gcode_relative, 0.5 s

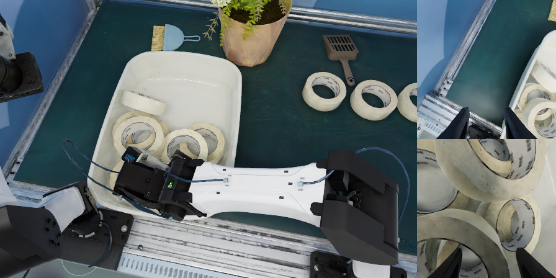R 130 123 94, 58 20 -79, 78 -42 46, 61. L 189 420 262, 43 23 -87, 49 -87 1, 42. Camera -117 -1 746, 47 9 -88, 19 -98 0

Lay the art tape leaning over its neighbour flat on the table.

T1 G91 G1 X0.3 Y-0.6 Z-0.9 A0.1 B-0.1 C-0.2 S62.2
T2 G91 G1 X0.0 Y0.0 Z0.0 A0.0 B0.0 C0.0 S41.9
